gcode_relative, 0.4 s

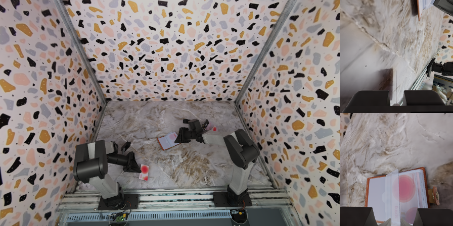R 338 -21 33, 35 68 -64, 32 -73 -60, 15. L 145 210 40, -1 -83 -55, 0 -55 83, 0. Camera -133 61 883, 66 -4 -75, -3 -100 3

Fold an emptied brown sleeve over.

T1 G91 G1 X-1.2 Y0.0 Z-0.8 A-0.2 B0.2 C0.1 S16.1
